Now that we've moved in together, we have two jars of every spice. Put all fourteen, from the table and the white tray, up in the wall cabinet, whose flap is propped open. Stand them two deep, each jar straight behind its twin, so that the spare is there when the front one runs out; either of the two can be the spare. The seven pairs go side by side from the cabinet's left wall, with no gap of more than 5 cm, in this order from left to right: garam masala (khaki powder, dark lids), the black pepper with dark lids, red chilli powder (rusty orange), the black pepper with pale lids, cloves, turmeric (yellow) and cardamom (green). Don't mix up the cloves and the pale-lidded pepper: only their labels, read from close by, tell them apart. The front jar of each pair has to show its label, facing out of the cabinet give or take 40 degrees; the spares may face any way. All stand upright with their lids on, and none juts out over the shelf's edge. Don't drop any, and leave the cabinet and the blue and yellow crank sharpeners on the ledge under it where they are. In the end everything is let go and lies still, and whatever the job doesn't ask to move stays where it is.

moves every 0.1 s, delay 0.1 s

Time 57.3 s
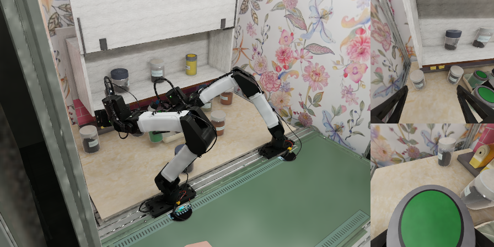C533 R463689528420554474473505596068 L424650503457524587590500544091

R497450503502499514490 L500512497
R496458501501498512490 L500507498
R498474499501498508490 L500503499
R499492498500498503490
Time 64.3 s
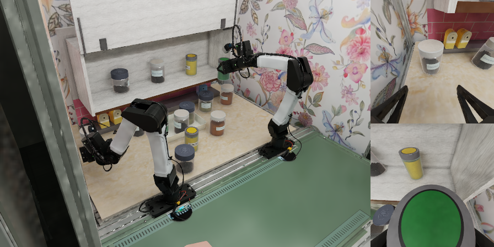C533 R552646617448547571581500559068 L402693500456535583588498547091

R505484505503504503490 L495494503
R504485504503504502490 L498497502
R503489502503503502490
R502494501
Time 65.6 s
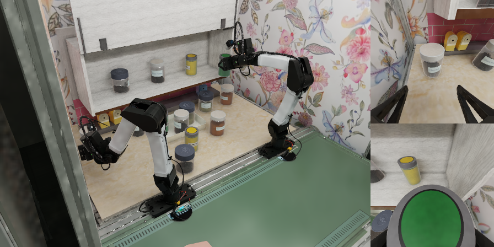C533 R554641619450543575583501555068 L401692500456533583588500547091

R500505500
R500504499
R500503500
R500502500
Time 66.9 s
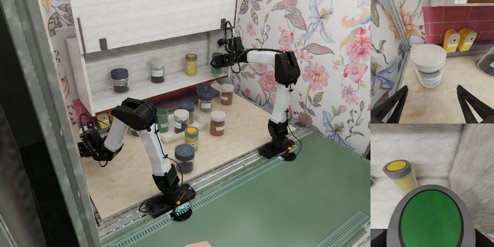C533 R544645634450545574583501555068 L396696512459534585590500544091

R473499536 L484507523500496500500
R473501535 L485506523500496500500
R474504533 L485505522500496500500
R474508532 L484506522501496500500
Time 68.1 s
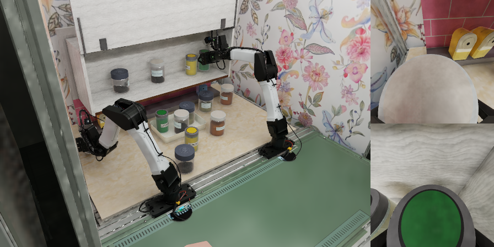C533 R528649657450543575583501555068 L387702527457533584589502545091

R494513501499499499519 L498502501500498498468
R494511501499499499514 L499502501500498499481
R495517498496499498500 L499502500500499499481
R496521497495499497500 L500502500500499499481
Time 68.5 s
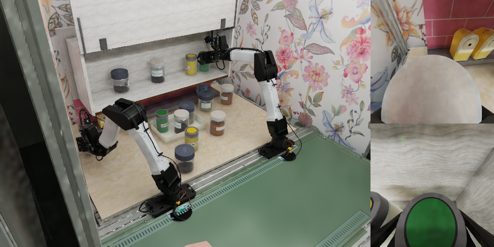C533 R527647658449539577583501555085 L387702527456533583589501546080

R496521497495499496500 L500502500
R504514490496499497500 L503499490
R512508483496500497500 L506496480
R521502474497500498500 L513493469
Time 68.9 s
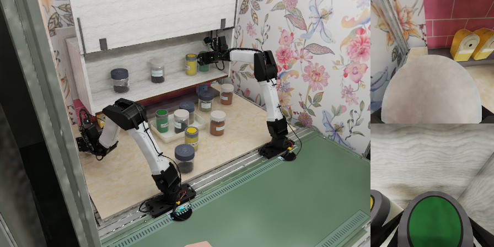C533 R527651657449542575583501556085 L387702527455533583588501547080

R526482466 L520490461
R525468460504500503500 L524487464499502500490
R521465458506500504500 L527485473499504501490
R516472458506499504500 L529483481500507502490
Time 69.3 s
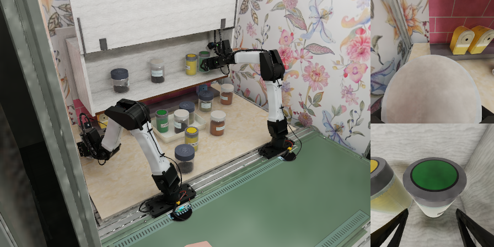C533 R534653646450546573583501556085 L391701517454535582587498549080

R515481458506498504500 L533480490500509503490
R518485459505498503500 L536477496501510504490
R521485461506498504500 L537475500502511505490
R526482466507498504500 L536475503502511506490
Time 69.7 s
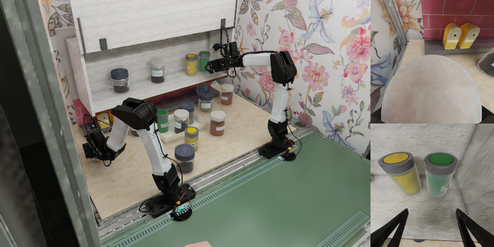C533 R540651632448544573582500557085 L400700513459538583589496546080

R529482469507498504500 L536476508502512505490
R533484472507498504500 L536478509502512505490
R535487474507497504500 L536478510503511505490
R538489474506496503500 L537479510503511505490
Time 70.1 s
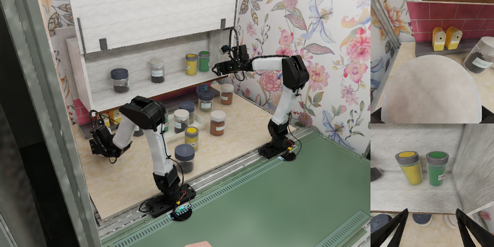C533 R549649622447540575582501558085 L409696515465537586592497539080

R535490475506495503500 L536479511503510504490
R534490475506494503500 L535479513503510504490
R533493476505493503500 L534479514503510504490
R531495477505492502500 L532481513502510504490
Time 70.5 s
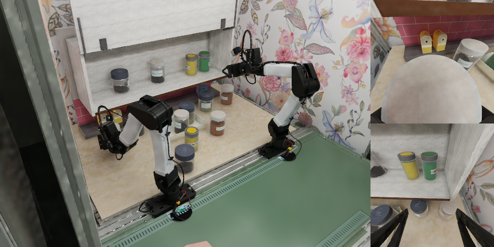C533 R563648615445535576581501558085 L419692520472536589595498531080

R520496482504492501500 L523484507502507503490
R515498483503492501500 L519486504502505503490
R513500485502492500500 L518487503502505503490
R514502485501493500500 L519487505502505503490
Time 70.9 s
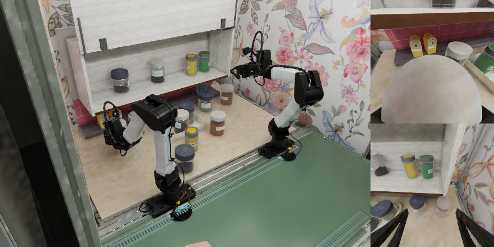C533 R572646611442530576579501561085 L425690524478536591597498524080

R513500486501494500500 L517487504502504503490
R509501486501494500500 L513487502503503503490
R507503487500494500500 L511488501503503503490
R507504489500495500500 L510488500503502503490
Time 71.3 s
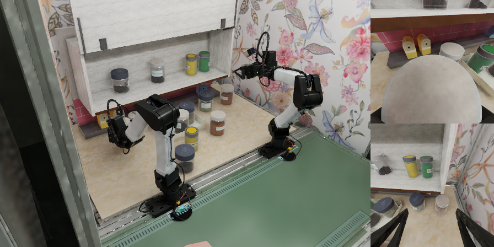C533 R576646609440528575578501563085 L429689526482536591598498521080

R507504489500495499500 L510487501503503503490
R506503489500496499500 L510487501503503504490
R506502489500496499500 L509487501503502504490
R503503491499496500500 L508487500503502504490
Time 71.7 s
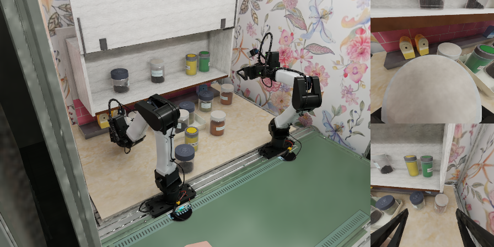C533 R579646608438527574577500564085 L431689527483536592598498519080

R502504493499497500500 L506487498503501504490
R500504494499497499500 L504488497503501503490
R500504494 L504488497503501503490
R501503494 L504489497503501503490
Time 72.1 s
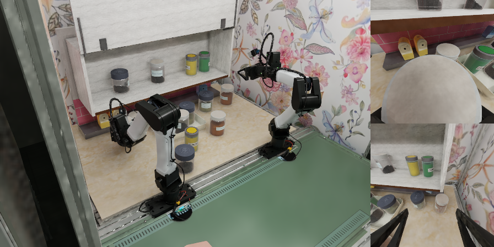C533 R579646607437526573576500565085 L432689528483536592598498519080

R501503495 L504488497503501503490
R501502495 L503490498502501503490
R500502497 L502493499502501502490
R500502498 L501498500
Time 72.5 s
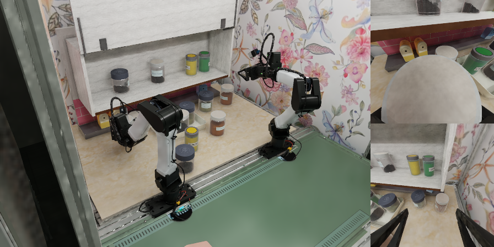C533 R580646606436527572575500566085 L433686527483534592598499519080

hold
hold
hold
hold
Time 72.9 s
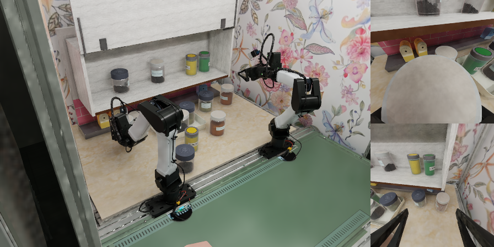C533 R580647605436528572575500567085 L433686527483534592598499518080

hold
hold
hold
hold
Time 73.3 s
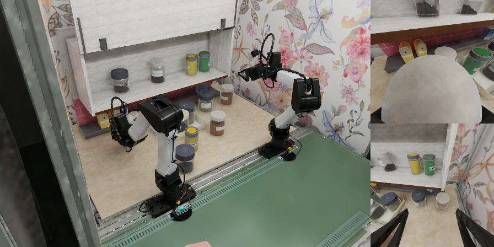C533 R580647605436528572575500567085 L433686527483533593598500518080

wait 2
L500511500
L500521501
L500529501
L499531501
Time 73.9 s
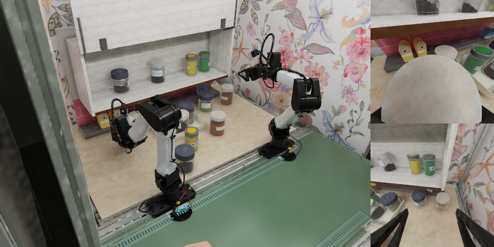C533 R580647605436528572575500567085 L433689527484534593598499518080

L498524502
L498519503502500503490
L498513503502500503490
L498510502502500503490
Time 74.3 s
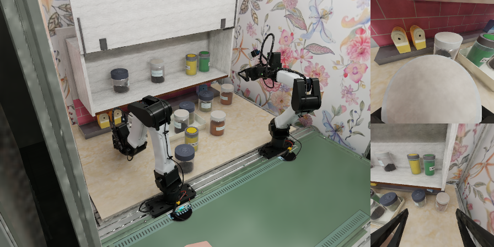C533 R580647605436528572575500567085 L433699527484535592598498518080

L498507502502500503490
L499508502
L500509501
L500509500
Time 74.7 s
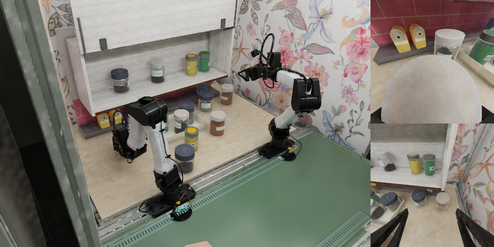C533 R580647605436528572575500567085 L433702528483533593598500518080

L501509499499500499514
L502509499498500498513
L502509498497500498511
L502510498497500498500
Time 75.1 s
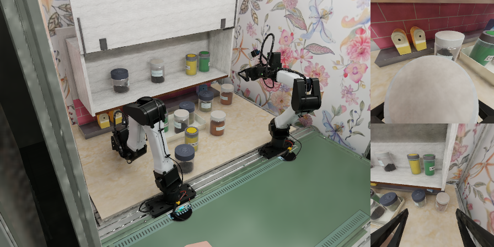C533 R580647605436528572575500567085 L432701528483531594598502517091

L502511498497499497500
L502511498497499497500
L502499489497500498500
L502485480
L504475470
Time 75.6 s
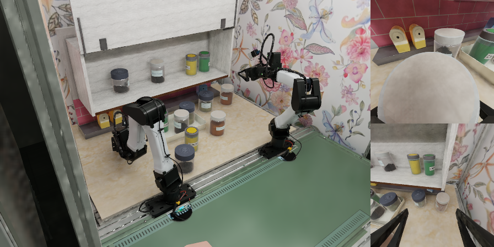C533 R580647605436528572575500567085 L433702527484533593599500517091

L504469464
L506484473
R493501496500499501507 L510491473497501497500
R485502491500499501507 L511490471497501496500
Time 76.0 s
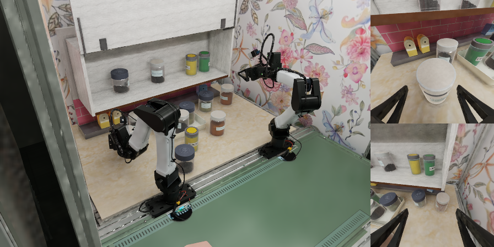C533 R580647605436527572575500567086 L433692518481530593598504519091

R474506484499498500505 L509481470498500497500
R466508479498497500500 L505475473499500499500
R467509479498498500500 L507479478499501498500
R469511481 L506485483498501496500
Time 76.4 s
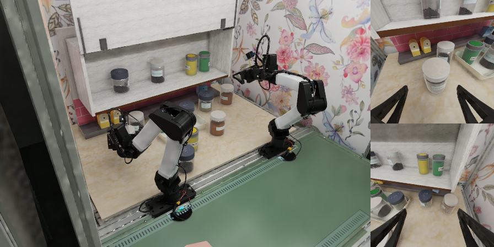C533 R570648599431527567570499571091 L434685509479530593598505520091

R470511482498501500500 L504484487499500496500
R470511483 L503483490
R471509484498502500500 L502483491500499498500
R470509483498502501500 L501482492
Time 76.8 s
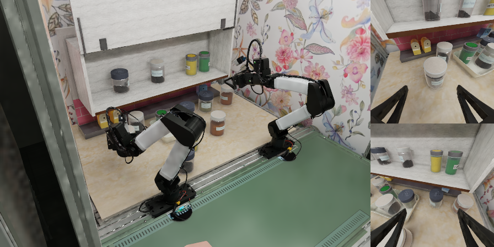C533 R558651590428529563566500575091 L435681505479531593598502521091

R470508484 L500482493500498499500
R469511485498503500500 L499481494
R469511485498503500500 L499481495501498499500
R470510485499502500500 L498482495
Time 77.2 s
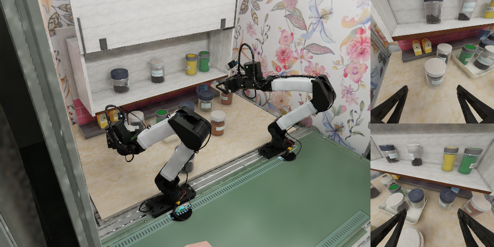C533 R547654582426531559562500578091 L436678503478532592597501523091

R469508484499502501500 L498481496501497499500
R468508484499502501500 L497479496501497499500
R468507483499501501500 L497478497502497500500
R467505483500501502500 L495478497502496500500
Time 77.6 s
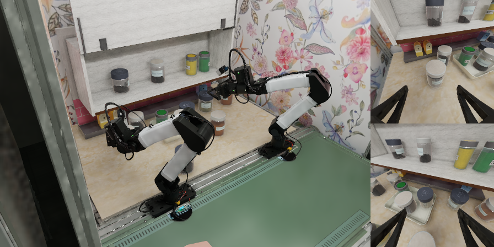C533 R536659574424534556559499580091 L436674502477531592597501524091

R465500483500501503500 L495479497501496499500
R464497483500500504500 L494479496501495499500
R463494482500500504500 L493478496501495499500
R462493481501500505500 L493479496501494499500
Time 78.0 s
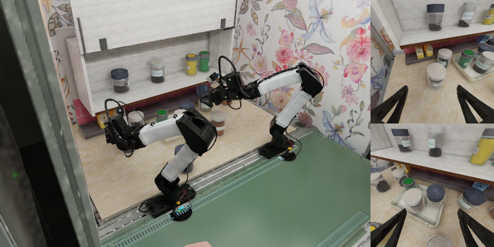C533 R525665566423537553556499583091 L435670502476530592597501525091

R461495480500499504500 L493480497501494499500
R461498480500499504500 L493480497501494500500
R462498480500499504500 L493479497501494500500
R462499479500499504500 L493479498501494500500
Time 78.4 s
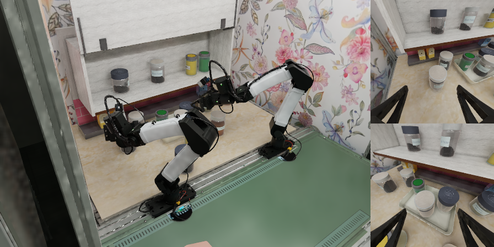C533 R514667558421537550553498585091 L434667501473529592596501528091

R461499478499499504500 L493478498502494500500
R461500477499498504500 L494479498502494500500
R461501477499498503500 L494479498501494500500
R462504476499498503500 L494478499501494500500
